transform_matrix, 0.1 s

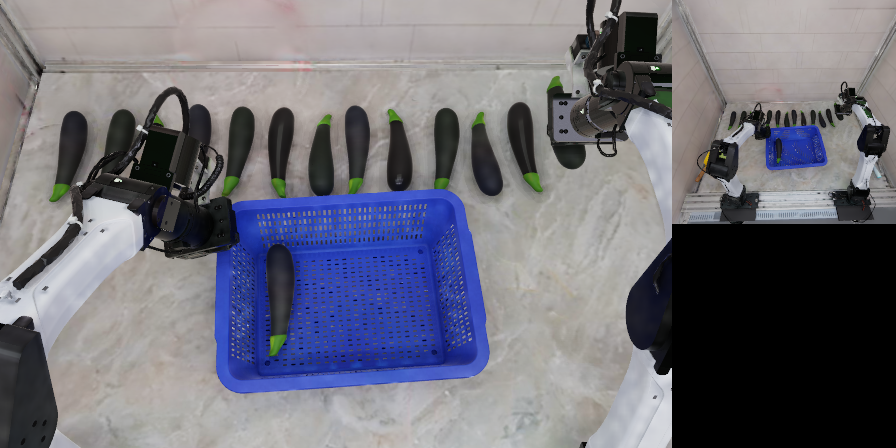R 508 -337 151, 42 1 -91, 0 100 1, 40. L 356 164 98, 23 -35 -91, -5 93 -37, 13. Camera 0 7 883, 43 0 -90, -1 -100 0
right matrix: -0.906 -0.004 0.423 0.508 -0.001 1.000 0.009 -0.337 -0.423 0.008 -0.906 0.151; gripper: 0.040
left matrix: -0.971 -0.054 0.231 0.356 -0.135 0.928 -0.349 0.164 -0.196 -0.370 -0.908 0.098; gripper: 0.013

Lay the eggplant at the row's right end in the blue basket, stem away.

right matrix: -0.914 0.015 0.405 0.457 0.018 1.000 0.002 -0.273 -0.405 0.009 -0.914 0.175; gripper: 0.034
left matrix: -0.971 -0.054 0.231 0.356 -0.135 0.927 -0.350 0.164 -0.195 -0.371 -0.908 0.099; gripper: 0.007
